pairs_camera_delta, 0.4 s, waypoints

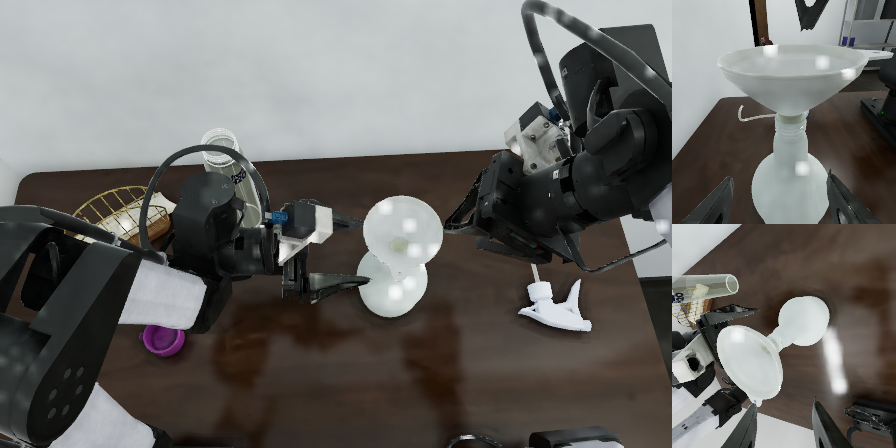R 134 8 533, -46 26 85, 84 42 33, 37. L 25 34 645, 99 2 11, 2 92 -39, 66. Camera 720, -1 -43 -90

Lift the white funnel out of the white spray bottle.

R: position x=-16 y=+7 z=+24 rotation rx=+0.2 ry=+0.0 rz=+0.0 grip=-1 | L: position x=+41 y=+8 z=+7 rotation rx=-3.0 ry=+9.0 rz=+7.3 grip=-1
